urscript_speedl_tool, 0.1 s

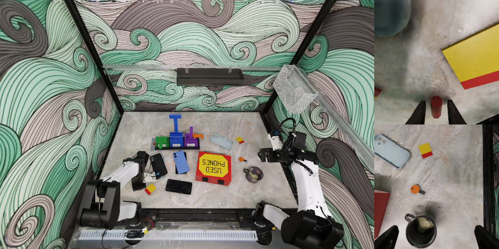R 428 704 384, -2 85 53, 100 -1 6, 93. L -263 878 276, -20 98 -7, 34 1 -94, 29. Camera 894, 1 77 64, 100 -1 0

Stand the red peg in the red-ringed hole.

speedl(in_tool([0.000, 0.000, 0.000, 0.00, 0.00, 0.00]), a=5) # right
rq_move(0) # right
speedl(in_tool([0.000, -0.003, 0.003, 0.00, 0.00, 0.00]), a=5) # left
rq_move(174) # left
